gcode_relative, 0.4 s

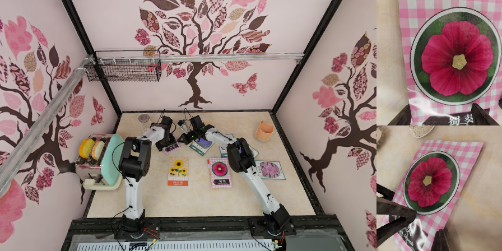R 482 127 14, 10 78 -62, 78 -45 -44, 0. L 444 203 19, 28 0 -96, 46 -88 13, 69. Camera -129 73 881, 65 -1 -76, -2 -100 -1

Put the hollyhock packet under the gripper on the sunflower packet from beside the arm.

T1 G91 G1 X0.4 Y-0.1 Z3.8
T2 G91 G1 X1.9 Y-3.1 Z20.0 A-1.3 B-0.5 C0.1 S59.8
